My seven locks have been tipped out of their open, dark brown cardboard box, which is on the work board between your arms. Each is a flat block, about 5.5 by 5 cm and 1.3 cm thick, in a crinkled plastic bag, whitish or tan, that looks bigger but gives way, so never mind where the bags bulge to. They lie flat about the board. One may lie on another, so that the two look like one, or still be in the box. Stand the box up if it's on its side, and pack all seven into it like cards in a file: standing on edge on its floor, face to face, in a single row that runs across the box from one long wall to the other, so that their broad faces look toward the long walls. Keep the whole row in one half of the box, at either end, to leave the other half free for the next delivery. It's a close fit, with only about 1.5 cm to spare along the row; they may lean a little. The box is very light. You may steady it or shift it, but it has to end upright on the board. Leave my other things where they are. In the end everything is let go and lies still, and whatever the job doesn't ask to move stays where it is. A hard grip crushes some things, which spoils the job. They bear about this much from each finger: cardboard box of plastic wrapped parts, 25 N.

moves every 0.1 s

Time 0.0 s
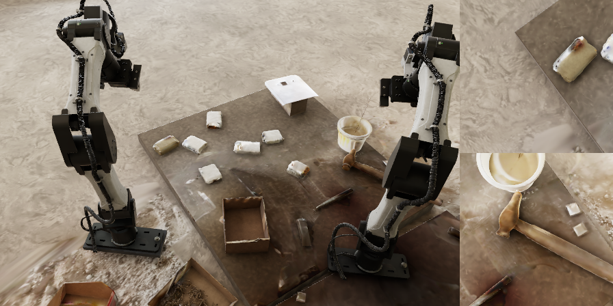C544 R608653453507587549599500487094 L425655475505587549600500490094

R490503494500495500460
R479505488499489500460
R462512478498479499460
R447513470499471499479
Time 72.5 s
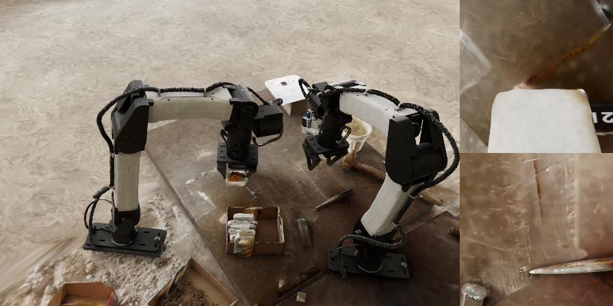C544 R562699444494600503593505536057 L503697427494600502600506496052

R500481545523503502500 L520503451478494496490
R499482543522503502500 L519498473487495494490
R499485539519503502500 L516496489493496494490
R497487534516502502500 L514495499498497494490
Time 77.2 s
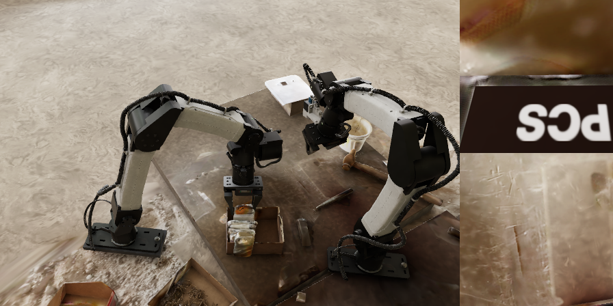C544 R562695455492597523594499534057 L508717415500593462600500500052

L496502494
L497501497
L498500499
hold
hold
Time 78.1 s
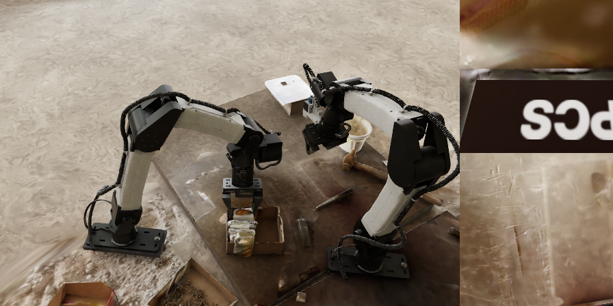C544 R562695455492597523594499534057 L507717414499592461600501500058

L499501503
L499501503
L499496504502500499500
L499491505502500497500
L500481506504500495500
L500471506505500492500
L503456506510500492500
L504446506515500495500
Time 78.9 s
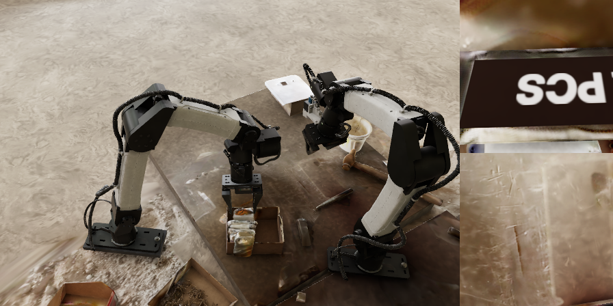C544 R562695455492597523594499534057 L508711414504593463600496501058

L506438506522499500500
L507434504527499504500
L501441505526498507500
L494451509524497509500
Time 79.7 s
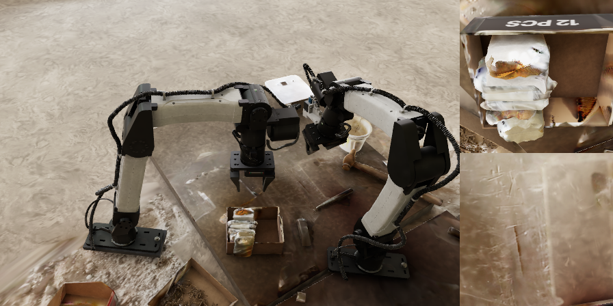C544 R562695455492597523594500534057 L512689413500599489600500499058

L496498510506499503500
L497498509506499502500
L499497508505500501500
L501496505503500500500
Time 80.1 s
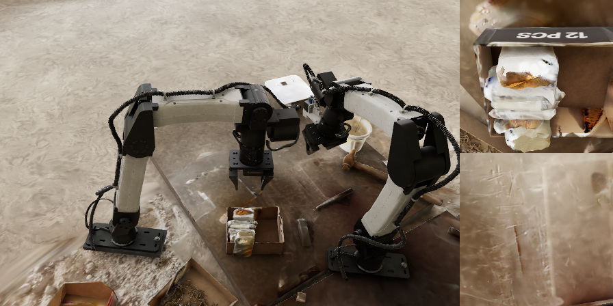C544 R562695455492597523594499534057 L511689415498600494600502500058

L501497503
hold
hold
hold
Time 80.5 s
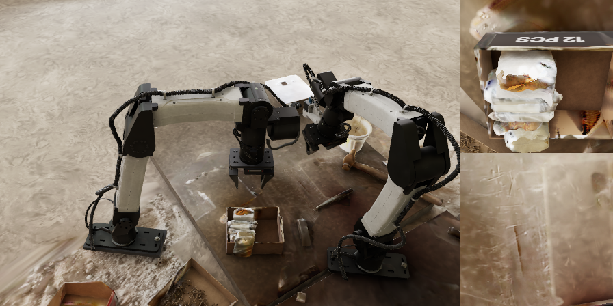C544 R562695455492597523594499534057 L511688415498600495600502500058

hold
hold
hold
hold
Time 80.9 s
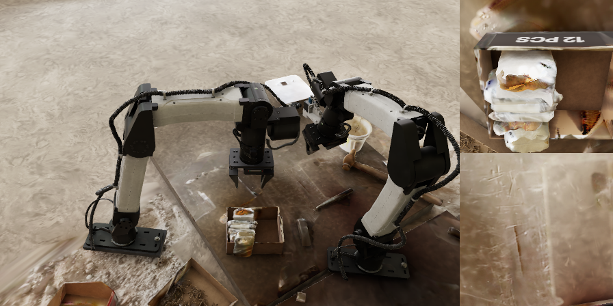C544 R562695455492597523594499534057 L511688415498600495600502500058

hold
hold
hold
hold
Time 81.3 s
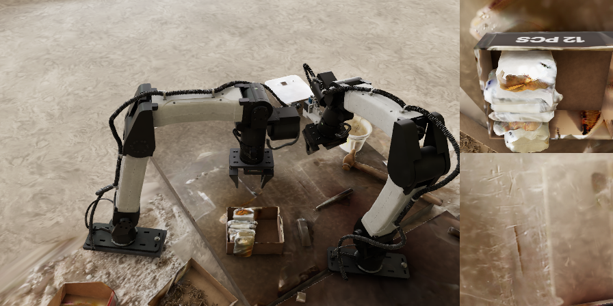C544 R562695455492597523594499534057 L511688415498600495600502500058

hold
hold
hold
hold
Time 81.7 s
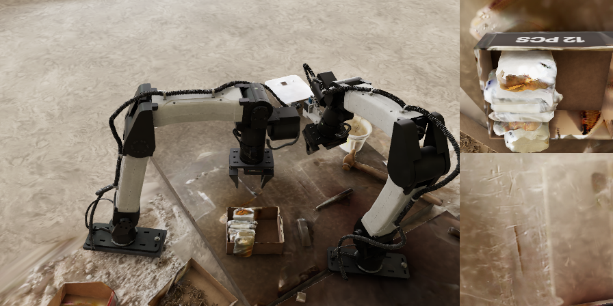C544 R562695455492597523594499534057 L511688415498600495600502500058

done
